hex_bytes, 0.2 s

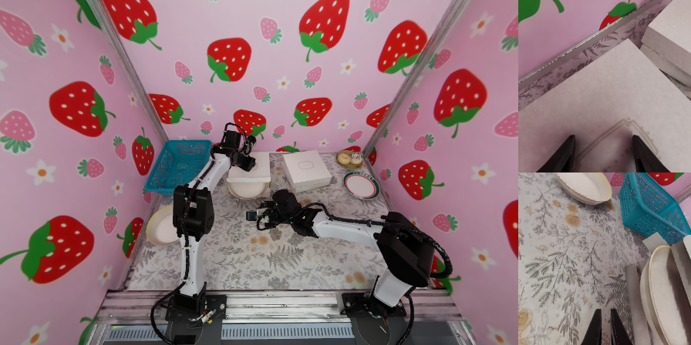R -24 673 345, -78 52 34, 2 -53 85, 10. L -51 653 606, 39 75 54, 80 2 -60, 54. Camera 798, 0 77 64, 100 0 0

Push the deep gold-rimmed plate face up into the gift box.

7D37D78286BA851925E4B8008008008008008006C4
